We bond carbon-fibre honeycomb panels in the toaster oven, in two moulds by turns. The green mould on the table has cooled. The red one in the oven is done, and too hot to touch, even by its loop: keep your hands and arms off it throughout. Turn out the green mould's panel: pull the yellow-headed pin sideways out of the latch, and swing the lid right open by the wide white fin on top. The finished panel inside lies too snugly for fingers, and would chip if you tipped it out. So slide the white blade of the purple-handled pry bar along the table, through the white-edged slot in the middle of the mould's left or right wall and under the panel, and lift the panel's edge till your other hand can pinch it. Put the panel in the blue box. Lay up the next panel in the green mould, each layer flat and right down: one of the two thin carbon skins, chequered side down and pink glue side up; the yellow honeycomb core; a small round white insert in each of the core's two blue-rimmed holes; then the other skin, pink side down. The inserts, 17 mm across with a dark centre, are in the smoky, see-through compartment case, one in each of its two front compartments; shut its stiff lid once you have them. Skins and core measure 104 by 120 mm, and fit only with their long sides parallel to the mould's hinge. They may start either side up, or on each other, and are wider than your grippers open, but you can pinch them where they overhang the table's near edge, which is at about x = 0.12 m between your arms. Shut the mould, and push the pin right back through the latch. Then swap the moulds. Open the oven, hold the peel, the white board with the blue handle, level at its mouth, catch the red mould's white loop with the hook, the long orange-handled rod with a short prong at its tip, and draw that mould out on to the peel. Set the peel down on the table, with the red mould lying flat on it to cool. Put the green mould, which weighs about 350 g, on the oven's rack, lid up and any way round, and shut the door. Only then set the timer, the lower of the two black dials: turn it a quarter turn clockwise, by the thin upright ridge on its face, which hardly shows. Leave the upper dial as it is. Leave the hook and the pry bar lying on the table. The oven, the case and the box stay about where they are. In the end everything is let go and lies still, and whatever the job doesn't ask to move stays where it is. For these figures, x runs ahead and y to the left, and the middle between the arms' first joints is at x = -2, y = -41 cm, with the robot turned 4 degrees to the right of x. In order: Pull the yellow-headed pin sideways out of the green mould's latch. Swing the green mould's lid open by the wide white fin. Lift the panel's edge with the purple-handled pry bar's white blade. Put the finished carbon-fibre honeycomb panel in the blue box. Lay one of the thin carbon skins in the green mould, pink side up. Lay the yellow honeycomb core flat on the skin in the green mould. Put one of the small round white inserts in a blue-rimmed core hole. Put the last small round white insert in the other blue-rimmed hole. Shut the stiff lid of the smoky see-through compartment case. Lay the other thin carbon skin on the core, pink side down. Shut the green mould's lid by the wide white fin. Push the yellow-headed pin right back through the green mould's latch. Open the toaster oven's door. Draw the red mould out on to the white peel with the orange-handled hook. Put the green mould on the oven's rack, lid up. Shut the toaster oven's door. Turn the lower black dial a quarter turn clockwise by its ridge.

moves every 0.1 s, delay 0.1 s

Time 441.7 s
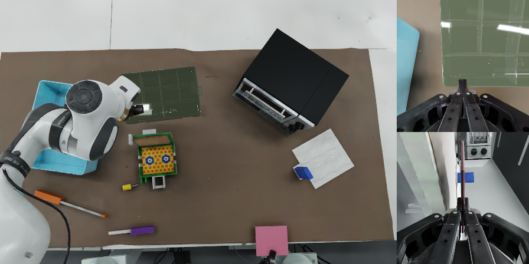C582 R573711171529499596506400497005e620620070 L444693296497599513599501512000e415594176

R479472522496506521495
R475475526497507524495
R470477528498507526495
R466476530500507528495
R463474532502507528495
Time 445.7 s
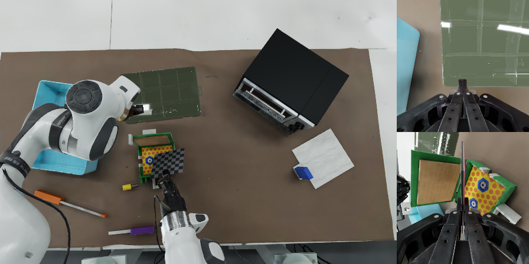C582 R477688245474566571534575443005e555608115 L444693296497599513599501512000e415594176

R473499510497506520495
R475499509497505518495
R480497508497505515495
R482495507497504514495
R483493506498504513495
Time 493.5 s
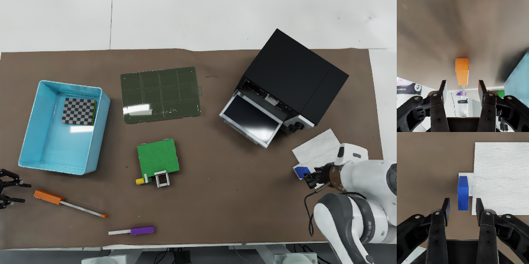C582 R605695242501600500588499548040e601583131 L350706224570567477532500595050e380599176

R501502499 L493505499498498498500
R502502499 L493505499498498498500
R502502499 L495505500
R502502499 L497503500
R502501499
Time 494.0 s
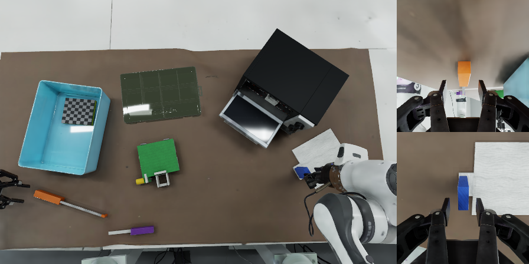C582 R605695242501600500588499548040e600583131 L348708223572565477530501595050e379600177

hold
L501497500
L502498500
L502498499
L502499499
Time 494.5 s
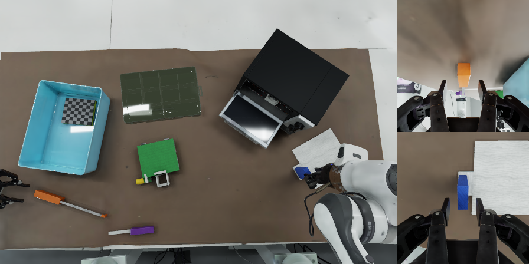C582 R606695242501600500588499548040e600583131 L348708224572565477530501595050e379601178

L502499499
L502499499
L502499499
L502499499
R499507500 L507503498
R499513500 L511507496
R500520501 L516513494
R500523502 L517516493
R500524503 L516516494
R499521505 L513513495
R498519506 L510511497
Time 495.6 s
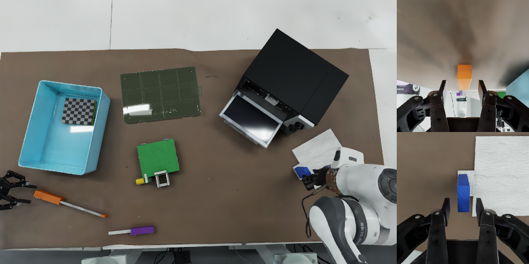C582 R606700240502600501588497548040e600583132 L353711222573564476530502595050e380600178

R498517507 L508509498
R498517507 L508509498
R498517507 L508509498
R498517507 L509510498
R497516507 L508509499
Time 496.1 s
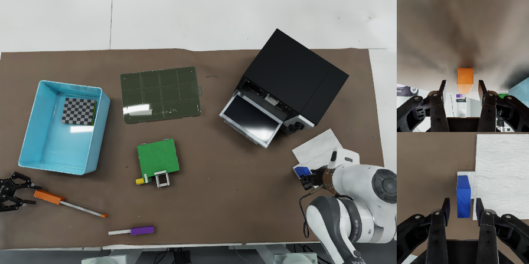C582 R606704240502600501588497548040e600583134 L356714221573564476530502595050e381599178

R497514507 L506507499
R497511507 L504505500
R498509507 L502504501
R498508507 L501503501
R498507507 L501504501
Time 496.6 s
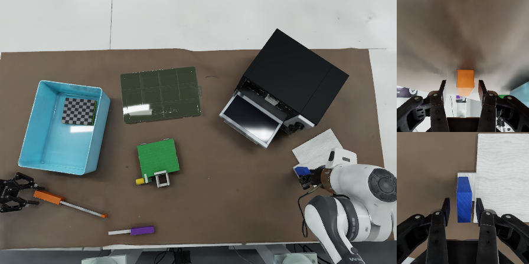C582 R606706240502600501588497548040e601583135 L357715220573564476530502595050e381599177

R498507507 L501503501
R498507506 L501502500
R498505506
R498502505
R499499504
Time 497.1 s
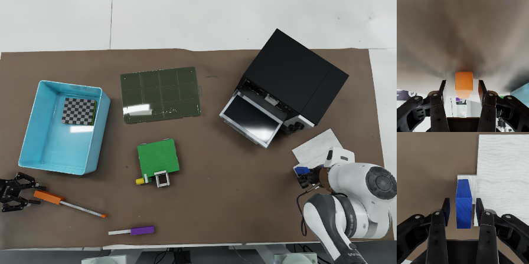C582 R606708241502600500588498548040e602582138 L358716221572565477530501595050e382599177

R499497503
R500497500
R500498498
R500499497
R500499497
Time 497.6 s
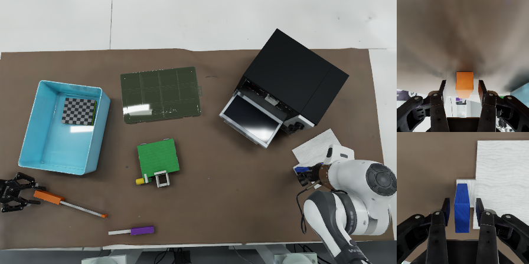C582 R605708243501600501588499548040e602582139 L358716221572565477530501595050e382598177

R500499497
R501499497
R501499497
R501499497
R501498498
R501498498
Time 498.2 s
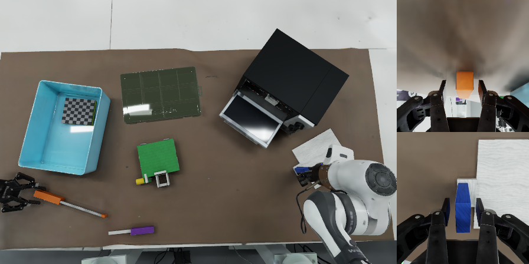C582 R605708242501600500588499548040e602582139 L358716221572565477530501595050e382598177

R501498499
R501498499
R501498499501500500460 L500500501500500500460
R501498499501500500460 L500500501500500500460
R500499499500500500461 L500500501500500500460
R500500498500499500478 L500500500500500500468
R500500499500499500481 L499500500500500500476
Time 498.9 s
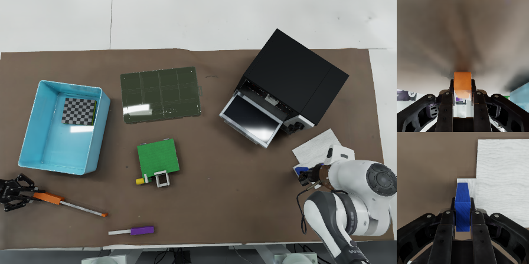C582 R606708242501600500588499548019e602582139 L358716221572565477530501595025e382598177

R500500499500499500481 L499500500500500500476
R500500499500499500481 L499500500500500500476
hold
hold
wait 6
R499494500 L500494500
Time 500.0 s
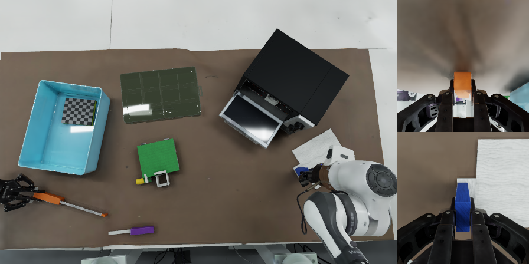C582 R606708242501600500588499548019e602582138 L358716221572565477530500595025e382598176

R499489500 L500489501
R498474500 L501474500
R497461500 L503460498
R490445491 L517444494498497500490
R483435483 L529435489496494502490
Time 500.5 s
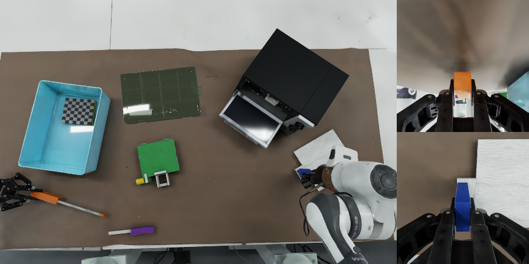C582 R606700240503600499587498549019e600583132 L358709222573565478530498595025e384596173

R474428478502501502490 L541432498495492503490
R466425477503501502490 L551434506495492504490
R458425483503500503490e497512452 L558440517494491504490
R453426490503501503490e502509467 L562446526494491503490
R446431499501499503490 L564452531494490502490
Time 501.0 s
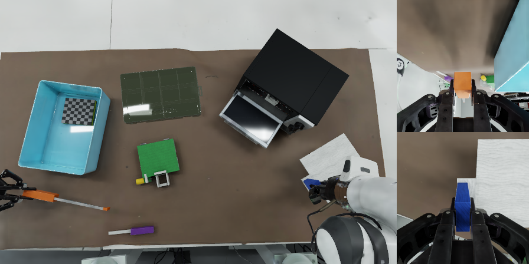C582 R598677232504600500586496550019e595587115 L370687227572567483521502598025e391588160

R442435506500497503490 L564457532494490502490
R443449512498495502490 L558465527495490502490
R444462516498494502490 L550472523496491502490
R446473518497493502490 L544477520496491502490
R457484519496495502490 L533484513497493502490
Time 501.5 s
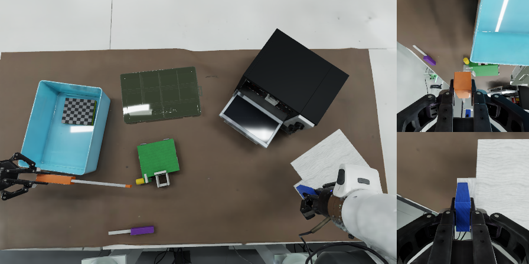C582 R581656230507600502582493557019e595589110 L390672241572568487511507599025e397585153

R456490521496495503490 L534486512497493502490
R454494524496495503490 L537485513497492502490
R449495525496494503490 L543484515496491502490
R456496522496496502490 L538487511497493502490
R455500523496496502490 L540488510497493502490
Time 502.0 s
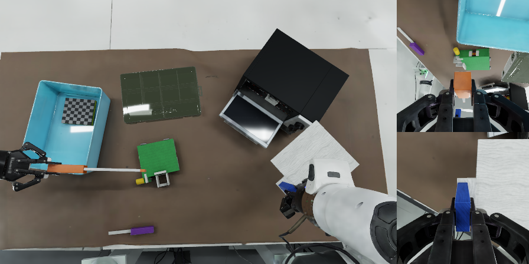C582 R566652233507600501575494566019e595586117 L402667248572569491504510599025e400584150

R455503525497496502490 L541488511497492502490
R451505527498495502490 L545488512497491502490
R458505525498496502490 L538490509497493501490
R456508528499497503490 L540491508497493501490
R455511529499497504490 L542492508497492501490
